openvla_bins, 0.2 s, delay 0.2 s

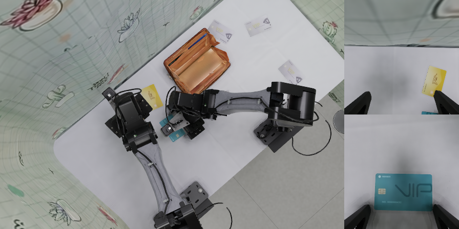R 22 34 1264, -40 37 84, -59 -81 7, 92. L -151 -14 1160, -33 -29 90, 75 -66 6, 91. Camera 1280, 0 -9 -100

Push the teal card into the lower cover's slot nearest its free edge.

129 129 133 128 128 128 255 128 128 128 128 128 128 254
